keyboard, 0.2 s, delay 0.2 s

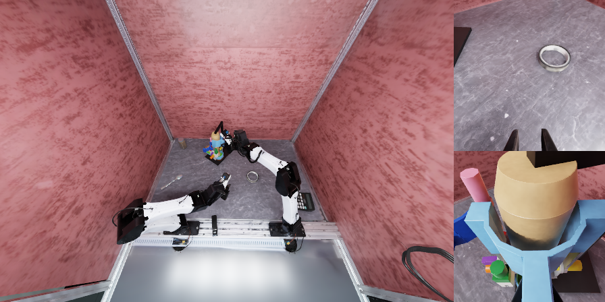R -19 644 596, -70 48 52, 60 0 80, 14. L 13 726 340, 53 52 68, 80 -4 -60, 20. Camera 873, 1 77 64, 100 -1 0

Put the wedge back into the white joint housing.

R> a4 w3 x14
